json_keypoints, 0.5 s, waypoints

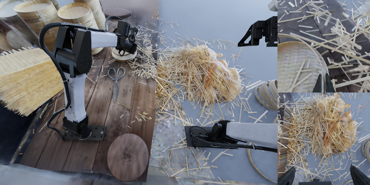R 274 -359 321, 50 -2 -86, -1 -100 1, 92. L 546 100 68, 60 -32 -73, -48 -88 -1, 5. Camera -68 20 573, 48 5 -88, 5 -100 -3
{"right": {"points": [213.7, -356.7, 424.9, 274.8, -302.9, 320.5, 273.1, -414.7, 321.8]}, "left": {"points": [474.0, 138.6, 155.9, 540.5, 89.2, 68.2, 552.5, 110.9, 68.6]}}

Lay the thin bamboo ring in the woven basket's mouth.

{"right": {"points": [213.7, -356.6, 425.1, 274.9, -302.9, 320.8, 273.2, -414.7, 322.1]}, "left": {"points": [473.2, 137.8, 142.2, 538.5, 91.2, 52.4, 548.1, 108.7, 52.6]}}
